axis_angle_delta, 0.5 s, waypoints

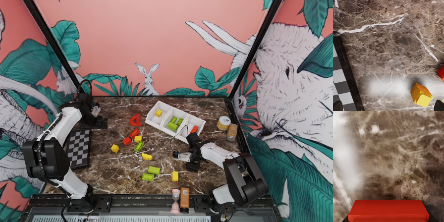R 197 -200 15, 3 17 -99, 97 -23 -1, 62. L 358 324 152, 22 1 -98, 3 -100 0, 91. Camera -118 -61 887, 63 -1 -77, 0 -100 1

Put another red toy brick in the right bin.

right position: 4.2 -0.4 5.4; rotation: -0.13 -0.73 -0.67 5.0; gripper: 2.1
left position: 0.0 0.0 0.0
